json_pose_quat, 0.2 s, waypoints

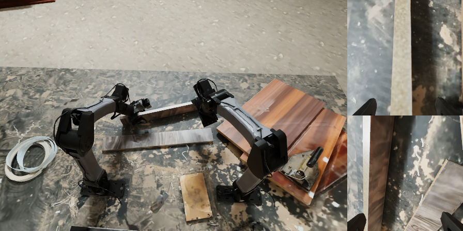R 345 -138 147, 36 6 -93, -82 -45 -34, 92. L 370 162 53, 18 -61 -77, -96 -29 1, 73. Camera -116 -23 897, 51 2 -86, 4 -100 0
{"right": {"position": [0.345, -0.138, 0.147], "rotation": [0.120, -0.841, 0.509, -0.138], "gripper": 0.092}, "left": {"position": [0.370, 0.162, 0.053], "rotation": [0.205, 0.757, -0.558, 0.271], "gripper": 0.073}}

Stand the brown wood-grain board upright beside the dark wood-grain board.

{"right": {"gripper": 0.091}, "left": {"position": [0.358, 0.166, 0.090], "rotation": [0.202, 0.758, -0.559, 0.268], "gripper": 0.079}}
